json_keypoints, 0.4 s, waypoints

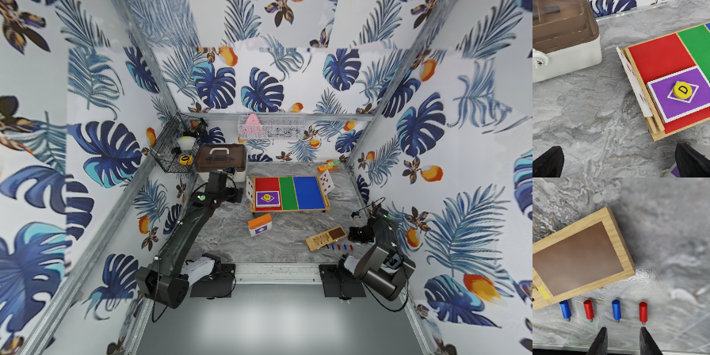R 145 -388 71, 9 9 -99, -5 -99 -10, 26. L 309 218 267, 68 -19 -71, -27 -96 0, 90. Camera -122 62 899, 63 0 -78, 0 -100 1
{"right": {"points": [134.9, -399.4, 189.6, 146.6, -365.4, 72.8, 144.3, -411.3, 68.3]}, "left": {"points": [227.4, 240.6, 351.8, 294.5, 165.3, 266.8, 323.9, 270.8, 267.0]}}

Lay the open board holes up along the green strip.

{"right": {"points": [143.3, -367.4, 295.1, 207.8, -305.0, 208.9, 189.4, -361.0, 179.7]}, "left": {"points": [258.2, 123.7, 349.6, 301.8, 31.5, 265.8, 360.8, 124.5, 266.5]}}
